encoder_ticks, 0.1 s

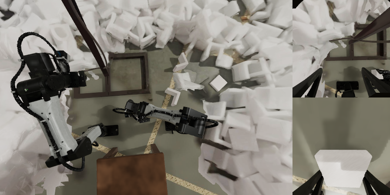R joints 67 95 53 -48 -1 -29, 100 -13 14, -1 0 -100, 99 11 -1, 80. L joints 12 78 98 -83 5 12, 279 303 296, 46 0 -89, -2 -100 -2, 94. Camera 55 2 876, 17 -5 -98, -8 -100 4
2816,3134,2654,1501,2039,1719,80,2187,2936,3162,1099,2110,2189,94

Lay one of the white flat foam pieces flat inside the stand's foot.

2803,3074,2689,1408,2050,1712,76,2187,2936,3162,1099,2110,2189,94
